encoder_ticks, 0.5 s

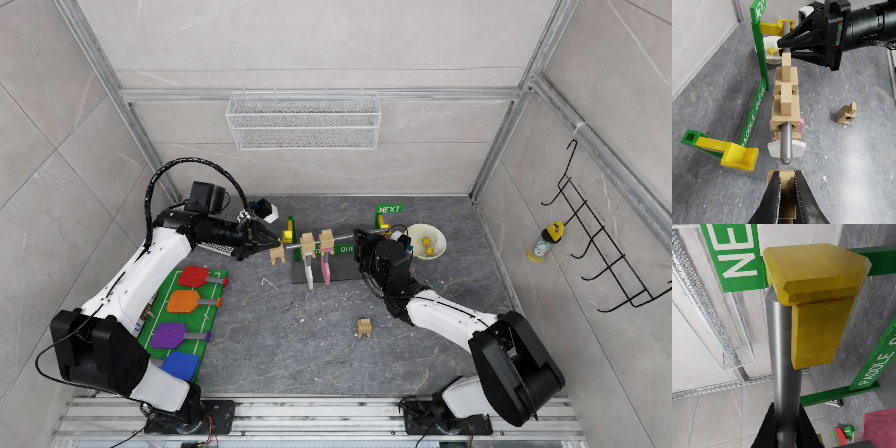R joints 31 81 39 32 8 96, 393 -99 221, 91 38 -18, -20 0 -98, 12. L joints -12 88 81 -50 48 48, 335 109 266, 21 -81 -55, -97 -25 0, 10. Camera -128 -44 890, 64 0 -77, 0 -100 0
2400,2973,2488,2417,2140,3140,12,1916,3054,2974,1484,2596,2595,10

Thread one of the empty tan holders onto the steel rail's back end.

2400,2973,2488,2417,2140,3140,0,1894,3060,2978,1507,2584,2569,0
